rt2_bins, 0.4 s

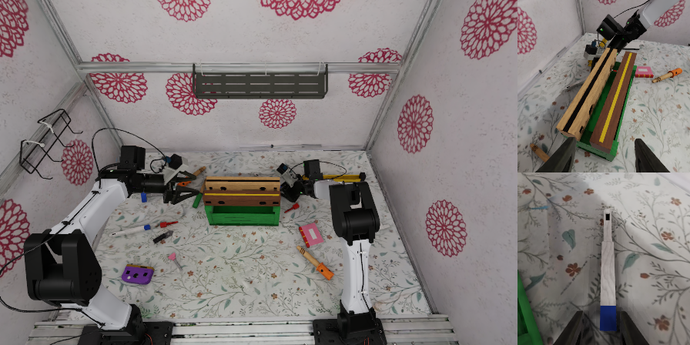R 512 -145 17, 44 63 -64, 82 -57 -1, 35. L 373 151 236, 26 -87 -42, -96 -28 -1, 57. Camera -117 -51 881, 64 0 -77, -1 -100 -1

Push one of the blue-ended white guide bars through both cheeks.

0 128 128 128 128 128 128 162 128 128 128 128 128 128 95
